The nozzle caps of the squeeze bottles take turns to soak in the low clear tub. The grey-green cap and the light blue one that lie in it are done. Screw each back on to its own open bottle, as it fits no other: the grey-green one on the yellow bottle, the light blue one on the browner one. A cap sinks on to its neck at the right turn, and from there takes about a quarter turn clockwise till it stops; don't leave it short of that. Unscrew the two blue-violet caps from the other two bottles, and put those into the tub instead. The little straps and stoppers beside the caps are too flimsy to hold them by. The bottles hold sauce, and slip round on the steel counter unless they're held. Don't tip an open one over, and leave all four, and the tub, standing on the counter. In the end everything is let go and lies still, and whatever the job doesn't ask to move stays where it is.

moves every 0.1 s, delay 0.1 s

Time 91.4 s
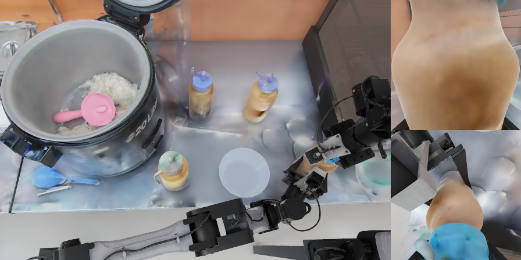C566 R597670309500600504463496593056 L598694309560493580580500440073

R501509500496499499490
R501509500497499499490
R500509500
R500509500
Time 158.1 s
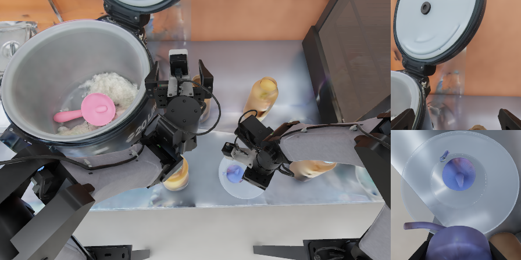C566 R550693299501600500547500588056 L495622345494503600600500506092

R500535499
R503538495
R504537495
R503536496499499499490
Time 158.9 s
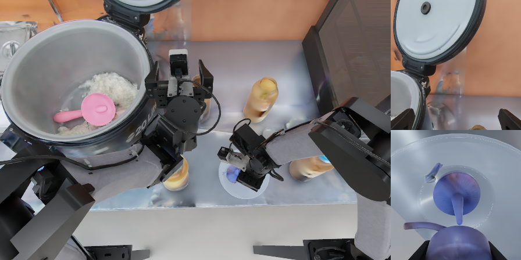C566 R548707301500600502547499588056 L495622345494503600600500506092

R506524493
R506522493498499498490
R506517494
R506516494498499499490
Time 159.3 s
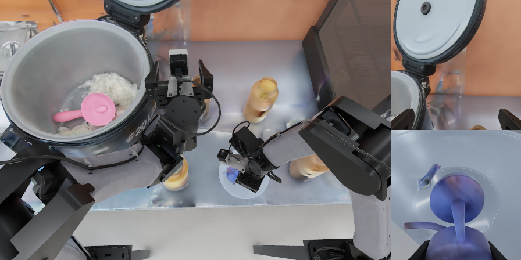C566 R548711301499600502547499588056 L495622345494503600600500506092

R507517493497499498490
R508519491496499497490
R508516491496499497490
R506510492497499498490
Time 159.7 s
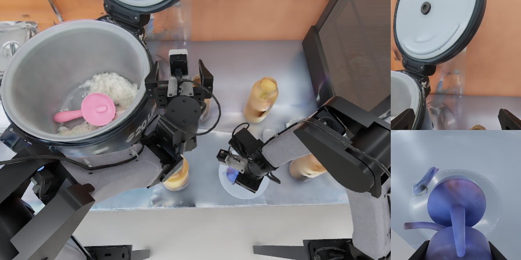C566 R548714301499600502547498588056 L495622345494503600600500506092

R505508494
R505508494
R505508494
R505507494
R505508494497499499490
R505507494
R505506494
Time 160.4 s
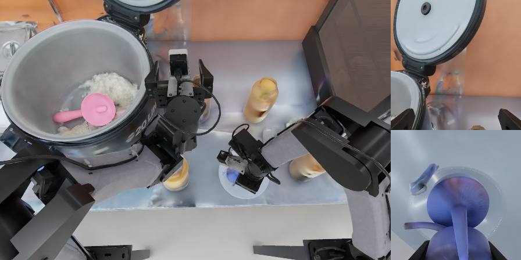C566 R549715301500600502547499588056 L495622345494503600600499506092

R503504496
R502502497
R502501498
R501501498
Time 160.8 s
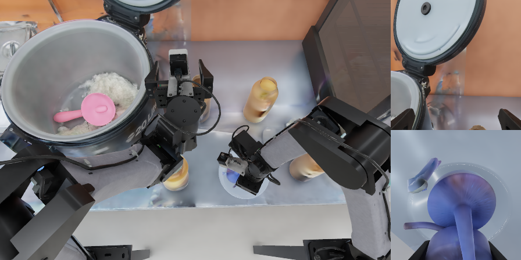C566 R549716300500600500546500589056 L495622345494503600600499506092

R501500498
R500500498
R501500498
R501500498
R501500498
R500500498
R500500498500500500514
R500500498500500500510
R501500498500500500509
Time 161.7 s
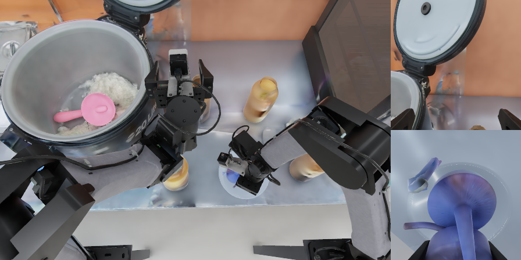C566 R549716299500600500546500589061 L495622345494503600600499506092

R500499503
R499499504
R499499504
R498490505
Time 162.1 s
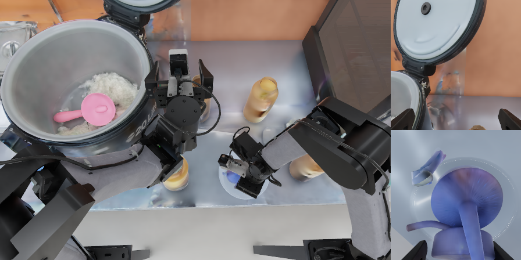C566 R550716298500600499546501589066 L495622345494503600600499506092

R497481505
R495463506
R493444508
R492433508
R493431506500501498500
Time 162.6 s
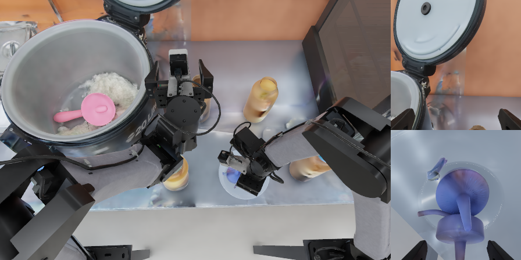C566 R548707300499600500545500589066 L495622345494503600600499506092

R497440502499501497500
R500448499499502496500
R505464495498502496500
R505475494498501496500
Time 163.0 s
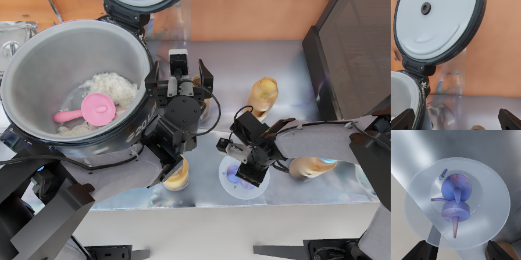C566 R546691302498600501545500589066 L495622345494503600600499506092

R504483496499501497500
R501485500
R498485503
R497485505503501500500
